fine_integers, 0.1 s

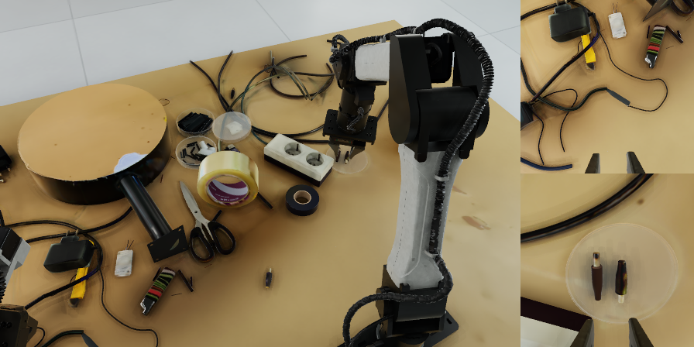R 361 -466 44, 8 -8 -99, -67 -74 0, 26. L 199 157 185, 41 -29 -86, -57 -82 1, 20. Camera -115 3 691, 58 -32 -75, -48 -88 1
36139,-46575,4392,28860,-11192,1663,2563,19907,15724,18491,27509,-8644,7471,2019

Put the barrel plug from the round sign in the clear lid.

31347,-39510,7493,28972,-10793,1802,2608,19909,15722,18479,27512,-8645,7464,2078
